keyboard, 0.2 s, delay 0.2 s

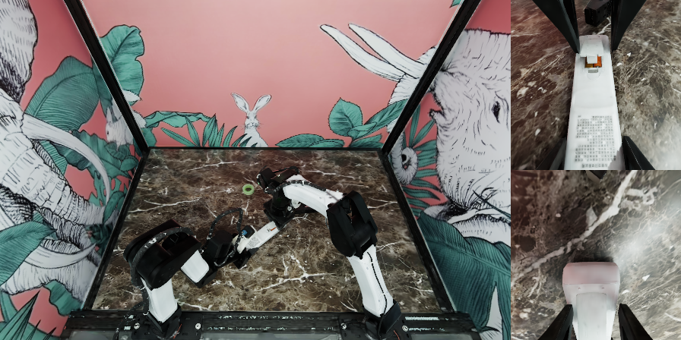R 77 866 453, -5 100 -6, 62 -2 -79, 41. L -17 888 379, 65 53 54, 63 2 -78, 48. Camera 903, 0 77 63, 100 0 0

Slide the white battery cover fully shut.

R> a3 s3 q1 l1 L> x44
